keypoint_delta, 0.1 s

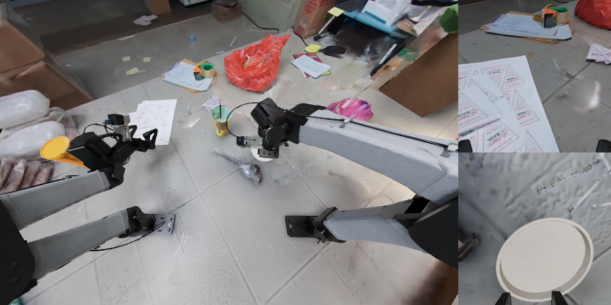R 140 473 232, -1 98 21, 9 -21 97, 30. L -342 437 302, 22 29 93, 98 -3 -22, 92. Camera 553, 0 91 42, 100 0 0

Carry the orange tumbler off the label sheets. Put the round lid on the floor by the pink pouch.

R506510497511499500510502492 L468494458428511540415512462
